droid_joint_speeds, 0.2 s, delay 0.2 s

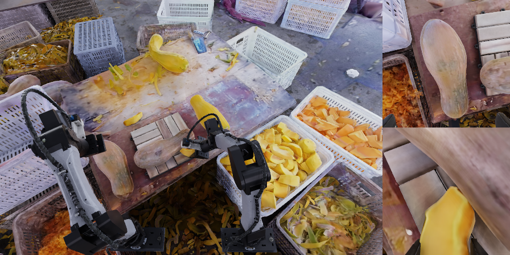R joints 17 117 73 -26 -39 -68, 375 7 37, 6 68 -73, 100 1 8, 45. L joints 33 81 98 -82 5 11, 257 367 294, 40 15 -91, 35 -94 0, 93. Camera -80 -22 927, 56 3 -83, 1 -100 -3

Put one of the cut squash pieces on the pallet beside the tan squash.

[0.00, 0.02, 0.01, 0.02, -0.01, -0.02, 0.35, 0.00, 0.00, 0.00, 0.00, 0.00, 0.00, 0.00]
